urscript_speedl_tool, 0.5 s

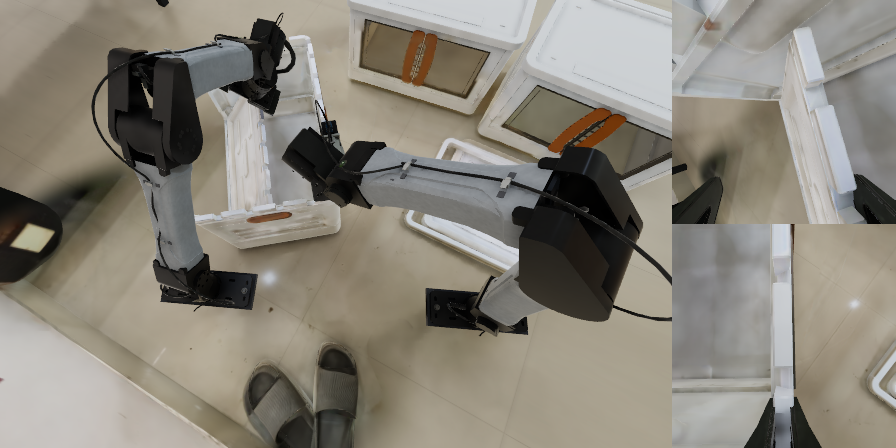R -19 543 279, -8 86 50, 99 0 16, 11. L -261 576 554, -51 75 43, 79 60 -10, 92. Camera 821, -3 95 30, 100 3 0

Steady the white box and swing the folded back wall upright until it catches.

speedl(in_tool([0.000, 0.000, 0.000, 0.00, 0.00, 0.00]), a=5) # right
rq_move(255) # right
speedl(in_tool([-0.002, -0.002, 0.003, 0.00, 0.00, 0.00]), a=5) # left
rq_move(0) # left
